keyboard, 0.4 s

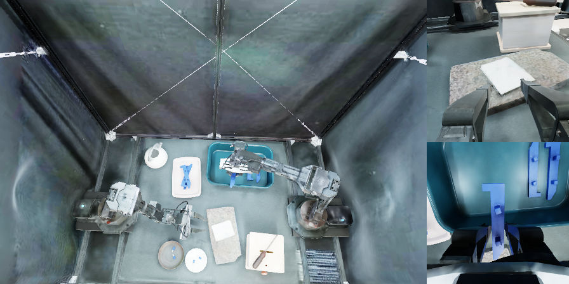R 123 1126 386, -1 100 0, 98 1 -18, 19. L -12 1187 159, 97 18 -16, -16 0 -99, 34. Camera 1258, 2 89 45, 100 -2 0

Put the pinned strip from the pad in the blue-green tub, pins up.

R> d34 f7 w53 q4 x19
